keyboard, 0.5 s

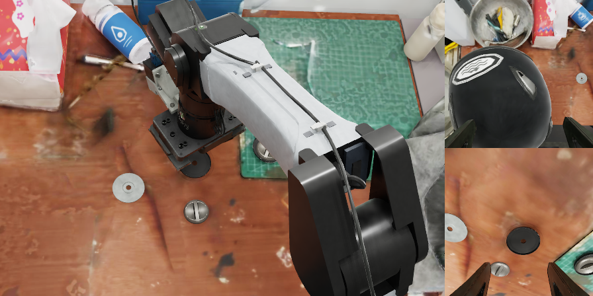R 45 741 356, 0 100 1, 82 0 58, 61. L -294 498 257, -5 88 47, 100 2 7, 92. Camera 798, 10 89 43, 99 -11 0

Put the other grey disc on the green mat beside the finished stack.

R> a56 f6 s35 k3 l2
